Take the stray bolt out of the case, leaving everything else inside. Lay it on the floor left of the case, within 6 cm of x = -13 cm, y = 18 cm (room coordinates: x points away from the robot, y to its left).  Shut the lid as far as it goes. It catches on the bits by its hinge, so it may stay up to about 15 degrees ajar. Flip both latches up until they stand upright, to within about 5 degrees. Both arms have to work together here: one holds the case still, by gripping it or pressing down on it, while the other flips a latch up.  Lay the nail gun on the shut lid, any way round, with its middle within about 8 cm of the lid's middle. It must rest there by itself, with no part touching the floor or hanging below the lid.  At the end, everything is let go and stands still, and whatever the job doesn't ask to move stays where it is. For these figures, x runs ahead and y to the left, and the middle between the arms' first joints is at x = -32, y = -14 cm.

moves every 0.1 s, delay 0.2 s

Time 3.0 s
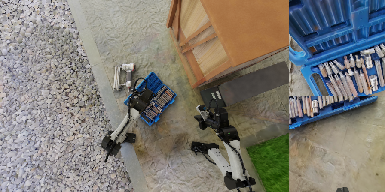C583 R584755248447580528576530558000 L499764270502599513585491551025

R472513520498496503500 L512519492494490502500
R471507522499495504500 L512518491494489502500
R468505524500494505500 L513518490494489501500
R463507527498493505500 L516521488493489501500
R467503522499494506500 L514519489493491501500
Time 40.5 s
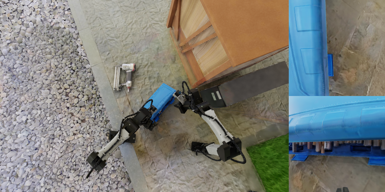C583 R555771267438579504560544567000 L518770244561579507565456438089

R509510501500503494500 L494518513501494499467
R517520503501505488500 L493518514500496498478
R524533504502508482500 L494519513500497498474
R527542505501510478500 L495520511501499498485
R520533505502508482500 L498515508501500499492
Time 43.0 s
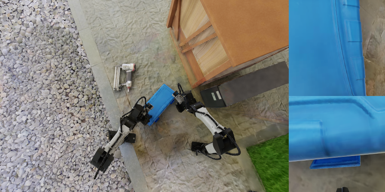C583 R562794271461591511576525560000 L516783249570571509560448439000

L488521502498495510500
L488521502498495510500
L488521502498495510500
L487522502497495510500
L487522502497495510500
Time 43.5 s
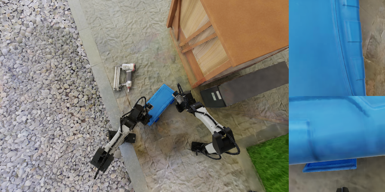C583 R563796271462592512577524560000 L516783249570571509560448439000

R495500504 L487522502497495510500
R491500508 L488521502498495510500
R487499512 L488521502498495510500
R485494517 L488521502498495510500
R486490518503500502500 L487522502497495510500
R491491513 L487522502497495510500
R492493511 L487522502497495510500
R491493511 L487522502497495510500
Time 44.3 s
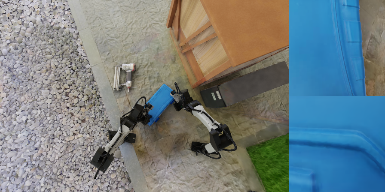C583 R559798273463592511576524560000 L516783249570571509560448439000

R489492513 L487522502497495510500
R488491514 L488521502498495510500
R490491512 L488521502498495510500
R492491512 L487521502498495510500
R491491512503500502500 L487522502497495510500
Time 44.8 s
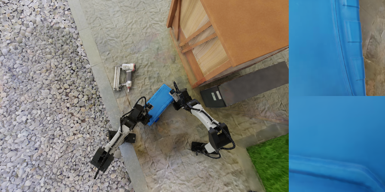C583 R558798275463592510577524559000 L516783249570571509560448439000

R491491512503500502500 L487522502497495510500
R491491512503500502500 L487522502497495510500
R491491512504500502500 L487522502497495510500
R491491512504500503500 L487522502497495510500
R491491512505499503500 L487522502497495510500
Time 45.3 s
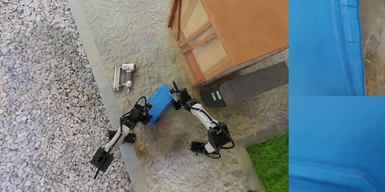C583 R558798275464593508577524559000 L516783249570571509560448439000

R491491512505499504500 L487521502498495510500
R491491512505499504500 L487521502498495510500
R491491512505499504500 L487521502498495510500
R491491512505499504500 L487522502497495510500
R501491503505499504500 L487523501497495510500
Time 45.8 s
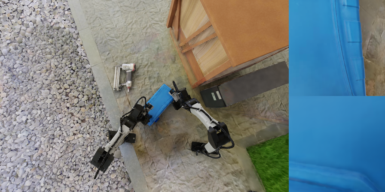C583 R558798274465593508578524558000 L516783249570571509560448439000

R511491495506499504500 L487523501497495510500
R515491486505499504500 L487522502497495510500
R517491476504499504500 L487523502497495510500
R509490470502499504500 L487522501497495510500
R499491467500499504500 L487522502497495510500
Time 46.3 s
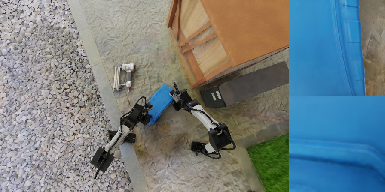C583 R559799272464593510577524559000 L516783249570571509560448439000

R487493464498499504500 L487522502497495510500
R477494459497500505500 L487522501497495510500
R479495461496501504500 L487521502497495510500
R480495462496502504500 L487522502497495510500
R480495463496503504500 L487522501497495510500
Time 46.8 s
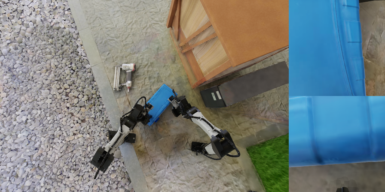C583 R556797263461591511575525561000 L516783249570571508560448439000

R479495460496503504500 L487521502497495510500
R487495469497503503500 L487522502497495510500
R488495472498504503500 L487522501497495510500
R487496471498505502500 L487521502497495510500
R490497472498504502500 L487522502497495510500
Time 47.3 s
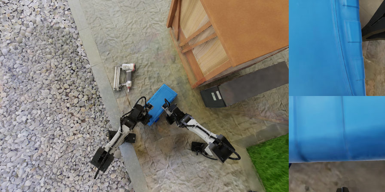C583 R543797248456590506572531561000 L516783249570571508560448439000

R490497475498503502500 L487522501497495510500
R493496482498504502500 L487521502498495510500
R493496490499504501500 L487522502497495510500
R492497496499503500500 L487523501497495510500
R492498506500503499500 L487522501497495510500
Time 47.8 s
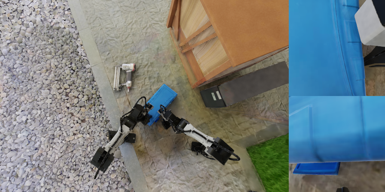C583 R534797239453588504572536560000 L516783249570571508560448439000

R491498513 L487522502497495510500
R493501512 L487523501497495510500
R498502508 L487522501497495510500
R499500508 L487522502497495510500
R500500507 L487523501497495510500
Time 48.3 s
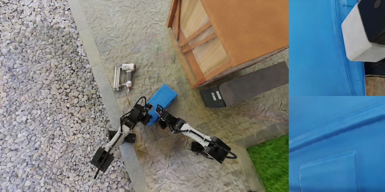C583 R529796241452588504572537558000 L516784249570571508560448439000

R500501508 L487522501497495510500
R498501510 L487522502497495510500
R495499512 L487523501497495510500
R494497513 L487522501497495510500
R494496513503501502500 L487522502497495510500
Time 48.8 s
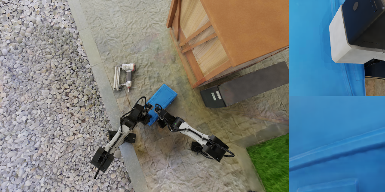C583 R528797241454589502573536558000 L516784249570571508560448439000

R493495514504501503500 L487523501497495510500
R493495514504501503500 L487523501497495510500
R493495513504501503500 L487522502497495510500
R493495514505501504500 L487523501497495510500
R493494514505501504500 L487522501497495510500
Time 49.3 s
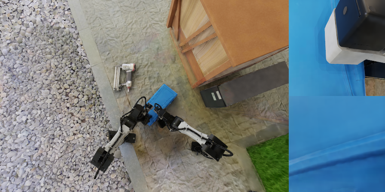C583 R528797241456590501574535557000 L516784249570571508560448439000

R493495514505501504500 L487522501497495510500
R493494514505501504500 L487523501497495510500
R503494506505501504500 L487523502497495510500
R512495497505501504500 L487522501497495510500
R521491491505501504500 L487522501497495510500
R530486485505502502500 L487522501497495510500
R531474488509504500500 L486510503496495511500
R531469491512506497500 L485497505496494512500
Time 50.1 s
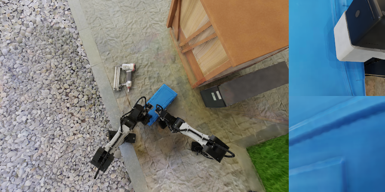C583 R530798240455589502574536557000 L516784249570571508560448439000

R535462494516509494500 L483482509496494513500
R542460495517511490500 L482469512496493512500
R548463495516513487500 L483468516497494511514
R551468496515513486500 L481476516496494511507
R548476498512513485500 L481487513495495511500
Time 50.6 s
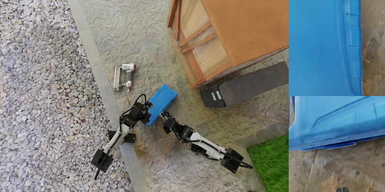C583 R536780237452585522576527559000 L514776252565575510565451442002

R547473500513513486500 L479496517494494513504
R545468502515513487500 L477499522494493514508
R541465502515512489500 L478499525495493514500
R534474503511509491500 L475501531496492515512
R528487504507507493500 L473502535495492515512
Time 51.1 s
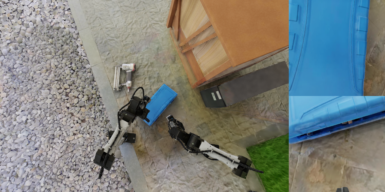C583 R547769235464584541584509553000 L510770260559580510572454448013

R524497503503506493500 L471503538495491516506
R520498502502504495500 L470504539495491516511
R518498501502503496500 L470505538495492516511
R516497501502503496500 L469506539494492515506
R514498501502502497500 L475506526495494513500
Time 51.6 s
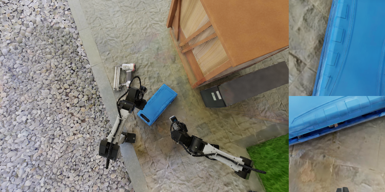C583 R550764236470583548587503550000 L503769275548587513582461458032

R511500501501502497500 L475507524495494513510
R507501500 L473507526494493514510
R504503500 L470507536494491515505
R501502500 L474508527495493513500
L473509524495492514509
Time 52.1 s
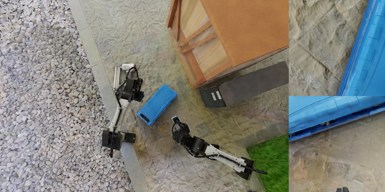C583 R554763236473582550588499548000 L496770288539591514588468465044

L472509525494491515509
L468509535494489517505
L473510525494490514500
L472512523494490514508
L470512524493489515508
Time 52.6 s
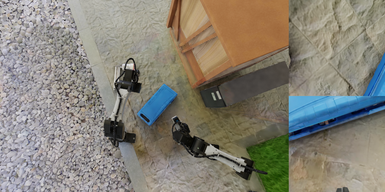C583 R554763236474583550588499548000 L490771302528595516593477472052

L468511532494488515505
L471512524494489514500
L473512516493490513508
L475510512493490512508
L476510513493491511500
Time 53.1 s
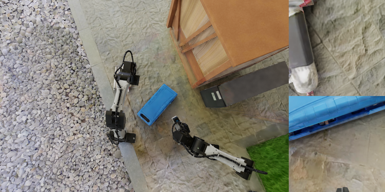C583 R554763236474583550588499548000 L484774314518597517597486480062

L477511511493491511500
L478511507493492510500
L481511504493493510500
L481510503494493509500
L482510503494493509500
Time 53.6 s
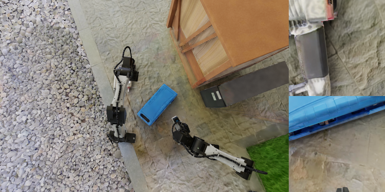C583 R554763236474583550588499548000 L480774321512598517599491486068

L481510503494493509500
L482511504494494509500
L483510501494494508500
L485510498494495507500
L485509496494495507500
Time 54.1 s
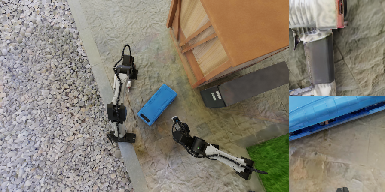C583 R554763236474583550588499548000 L478775324509598517599493488068

L486509496494495507500
L486509496494495507500
L487509497494495507500
L488509496495496506500
L491506496496497504500
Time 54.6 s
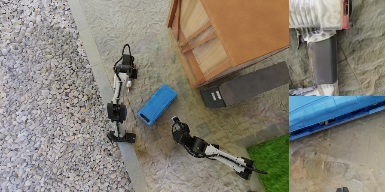C583 R554763236474583550588499548000 L477775324506599515599495490068

L495501497498499502500
hold
hold
hold
hold
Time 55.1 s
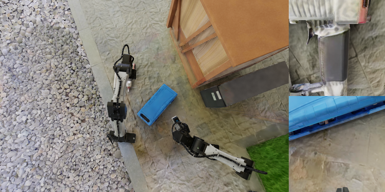C583 R554764236474583550588499548000 L474777323501599511600500493068

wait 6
L499513503
L497527505
L496537506
L496542506
L498537508
L499524509503501500500
L500519508504501500500
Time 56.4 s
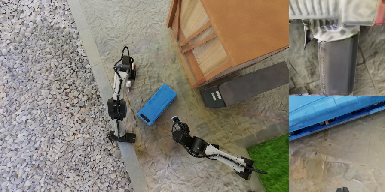C583 R554764236474583550588499548000 L473786323501600508600500494068

L500518507504501500500
L500519504
L500518504
L500517504
L500517503
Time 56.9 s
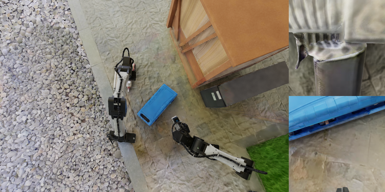C583 R554764236474583550588499548000 L473792324501600510600500494068

L500517502
L500517502
L500514501
L500511501
L500508500
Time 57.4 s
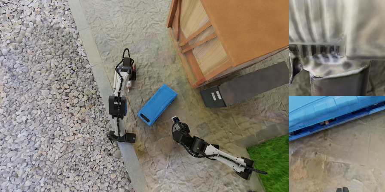C583 R554764236474583550588499548000 L473796325501599511600500494068

L500508500
L500508499
L500508499
L500506499
L500503501
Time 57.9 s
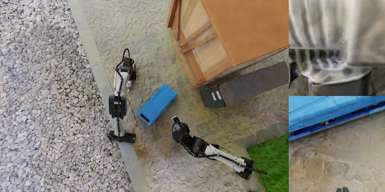C583 R554764236474583550588499548000 L473797325501599511600500494068

hold
hold
hold
hold
hold
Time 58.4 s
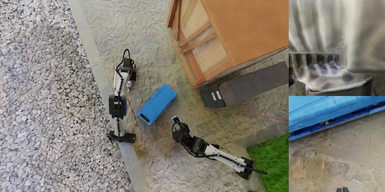C583 R554764236474583550588499548000 L473798326501599512600500493068

L500500499499500500460
L500500499499500500460
L500500499499500500460
L500500499499500500460
L500500499499500499460
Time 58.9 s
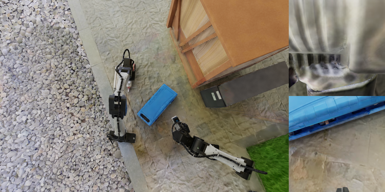C583 R554764236474583550588499548000 L473798326501599512600500493045

L501500499499500499460
L501486499
L500473500
L501456499
L503440497
L511428491502503499490
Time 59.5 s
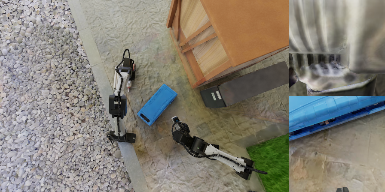C583 R554764236474583550588499548000 L473798326501599510600500493045

L519418491505505498490
L516425499509505498490
L515430507513504498490
L525423499514506497490
L521426500514505498490
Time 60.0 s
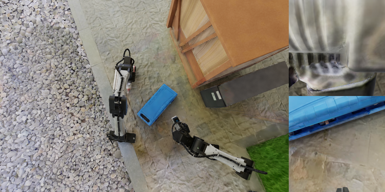C583 R554764236474583550588499548000 L474792319501600497600499492045

L518426502515504498490
L513426507517503497490
L507427511518501497490
L505427513519501498490
L505428512518500498490
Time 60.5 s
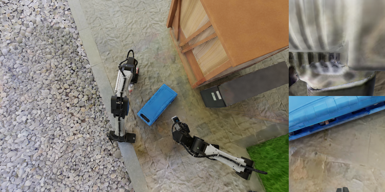C583 R554764236474583550588499548000 L479791316502600493599497487045

L504431512518500498490
L517427499516503497490
L527436486511507497490
L534448475507511496490
L537461471503513495490
